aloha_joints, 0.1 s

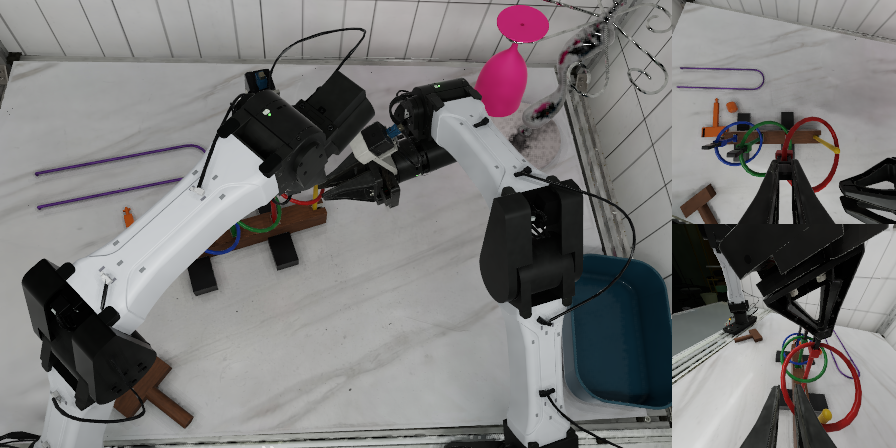R joints 15 136 117 -92 -81 -115, 366 -32 185, -32 94 -15, 94 33 5, 16. L joints -44 122 127 -81 -28 -57, 380 47 219, 49 19 -85, 30 -95 -4, 12. Camera 0 11 849, 42 -7 -90, -3 -100 6
[-0.767, 2.126, 2.224, -1.421, -0.492, -1.003, 0.13, 0.258, 2.382, 2.039, -1.613, -1.408, -2.011, 0.17]

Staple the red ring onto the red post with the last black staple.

[-0.764, 2.145, 2.247, -1.453, -0.481, -1.003, 0.01, 0.259, 2.387, 2.044, -1.673, -1.409, -2.007, 0.17]
